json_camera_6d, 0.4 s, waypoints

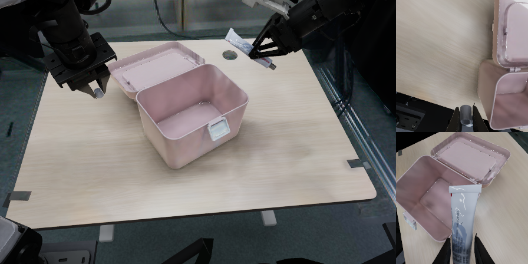R 121 -171 584, -69 34 64, 30 -66 68, 26. L -190 -79 524, 1 46 89, 81 -53 27, 14. Camera 566, 4 -61 -79
{"right": {"position": [0.121, -0.171, 0.584], "rotation": [-0.658, -0.664, -0.357, 0.300, -0.665, 0.684], "gripper": 0.026}, "left": {"position": [-0.190, -0.079, 0.524], "rotation": [-0.591, -0.713, 0.377, 0.807, -0.527, 0.269], "gripper": 0.014}}

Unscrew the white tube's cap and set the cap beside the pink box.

{"right": {"position": [0.111, -0.168, 0.598], "rotation": [-0.734, -0.343, -0.587, -0.045, -0.837, 0.546], "gripper": 0.021}, "left": {"position": [-0.219, -0.040, 0.578], "rotation": [-0.556, -0.682, 0.476, 0.831, -0.438, 0.342], "gripper": 0.010}}
